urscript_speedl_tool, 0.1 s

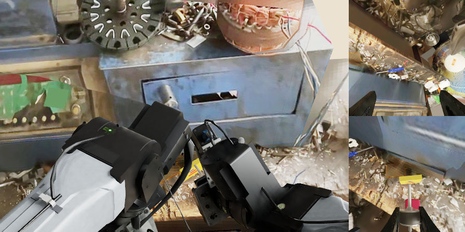R 22 631 312, -35 71 61, 87 1 49, 28. L -130 565 228, -33 92 19, -71 -11 -69, 88. Camera 712, -5 81 58, 100 6 0

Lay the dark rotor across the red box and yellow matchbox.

speedl(in_tool([0.000, 0.000, 0.000, 0.00, 0.00, 0.00]), a=5) # right
rq_move(190) # right
speedl(in_tool([0.003, 0.001, 0.002, 0.00, 0.00, 0.00]), a=5) # left
rq_move(12) # left
